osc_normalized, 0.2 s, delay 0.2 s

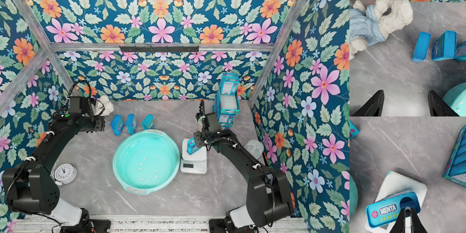R 367 -191 149, 54 17 -82, 31 -95 1, 8. L 414 306 196, 57 1 -82, 1 -100 0, 61. Camera -112 -61 905, 63 -1 -78, -1 -100 0

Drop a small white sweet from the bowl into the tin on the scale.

[0.002, 0.004, 0.006, 0.008, -0.007, 0.001, 0.95, 0.000, 0.000, 0.000, 0.000, 0.000, 0.000, -0.28]
